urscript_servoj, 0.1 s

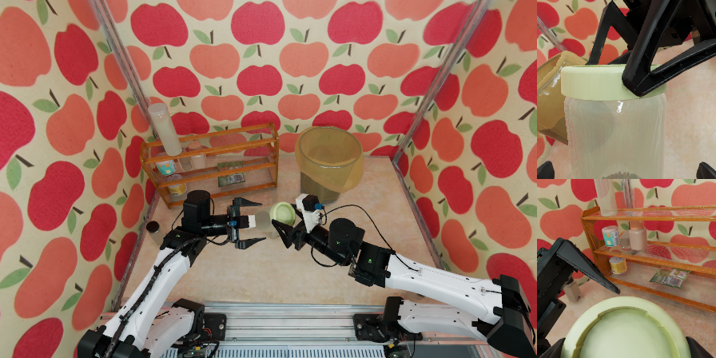R joints 61 64 46 10 13 11, 222 24 312, 67 74 -12, 72 -68 -14, 78. L joints -15 56 44 -13 58 52, 223 98 277, 24 -95 -22, -86 -9 -51, 95. Camera -134 72 883, 65 0 -76, 0 -100 0
servoj([1.0698, 1.1255, 0.8044, 0.1756, 0.2225, 0.1872]) # right
rq_move(48) # right
servoj([-0.2643, 0.9772, 0.7653, -0.2325, 1.0166, 0.9163]) # left
rq_move(3) # left

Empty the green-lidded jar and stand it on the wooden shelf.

servoj([1.0684, 1.1222, 0.8029, 0.2051, 0.2130, 0.1835]) # right
rq_move(87) # right
servoj([-0.3271, 1.0096, 0.7454, -0.0877, 0.9241, 0.8221]) # left
rq_move(1) # left
